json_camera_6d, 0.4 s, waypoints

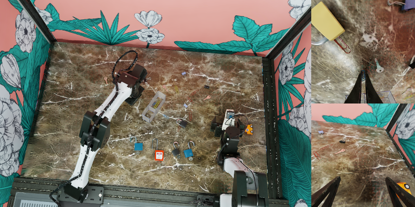R 328 74 1199, 19 -64 75, 98 12 -14, 97. L -103 -26 1277, 2 25 97, 61 -77 19, 7. Camera 1226, 0 -30 -95
{"right": {"position": [0.328, 0.074, 1.199], "rotation": [-0.004, -0.761, -0.649, 0.982, 0.118, -0.145], "gripper": 0.097}, "left": {"position": [-0.103, -0.026, 1.277], "rotation": [-0.795, -0.582, 0.173, 0.607, -0.772, 0.188], "gripper": 0.007}}

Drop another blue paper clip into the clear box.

{"right": {"position": [0.328, 0.074, 1.199], "rotation": [-0.004, -0.760, -0.650, 0.982, 0.119, -0.145], "gripper": 0.097}, "left": {"position": [-0.043, -0.065, 1.148], "rotation": [-0.042, -0.999, 0.024, 0.986, -0.045, -0.160], "gripper": 0.005}}
